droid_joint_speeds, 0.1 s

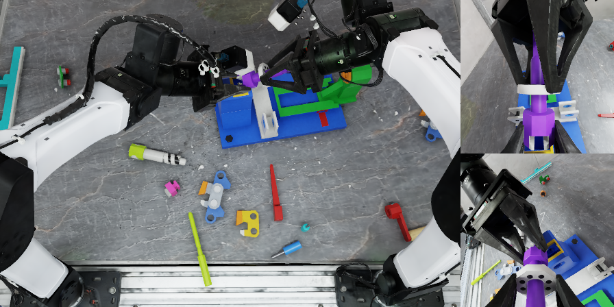R joints 14 105 84 -46 -56 -33, 363 -74 195, 1 86 -52, 86 -27 -43, 40. L joints -30 102 66 -2 39 40, 359 -24 172, 22 -86 -45, -97 -13 -21, 30. Camera 3 6 815, 32 -1 -95, -1 -100 1

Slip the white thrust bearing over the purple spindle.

[-0.01, 0.08, 0.12, -0.17, -0.04, -0.16, 0.45, 0.01, 0.01, 0.01, 0.01, 0.02, 0.01, 1.00]
